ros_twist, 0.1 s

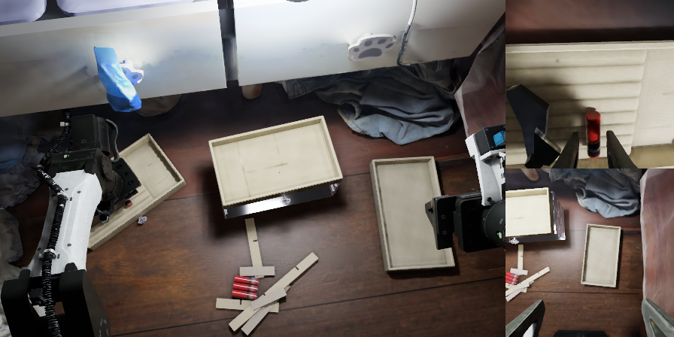R 269 -288 323, 48 2 -88, 2 -100 -1, 94. L 443 251 39, 13 0 -99, 48 -88 6, 26. Camera 143 26 967, 32 -5 -95, -14 -99 0

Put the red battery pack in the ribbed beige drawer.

right_twist: {linear: {x: 0.000, y: 0.000, z: 0.000}, angular: {x: 0.00, y: 0.00, z: 0.00}}
right_gripper: {position: 0.094}
left_twist: {linear: {x: 0.002, y: 0.000, z: 0.043}, angular: {x: 0.00, y: 0.00, z: 0.00}}
left_gripper: {position: 0.026}
